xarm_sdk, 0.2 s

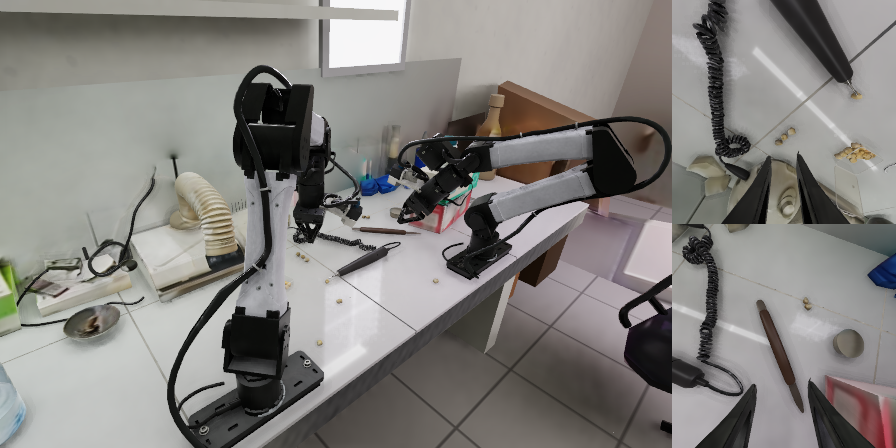R 196 -250 67, 59 18 -78, 36 -93 6, 49. L 262 12 72, 6 -4 -100, -68 73 -7, 23. Camera -350 476 519, 66 -58 -48, -65 -76 2
right.set_servo_cartesian([196.3, -249.8, 67.2, 175.8, -38.2, 23.5])
right.set_gripper_position(456)
left.set_servo_cartesian([262.4, 11.6, 72.2, -176.1, 0.9, -137.2])
left.set_gripper_position(218)

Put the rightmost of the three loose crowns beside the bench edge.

right.set_servo_cartesian([196.2, -249.8, 67.0, 175.8, -38.1, 23.6])
right.set_gripper_position(448)
left.set_servo_cartesian([283.3, 6.8, 68.6, -176.1, 0.9, -142.3])
left.set_gripper_position(224)
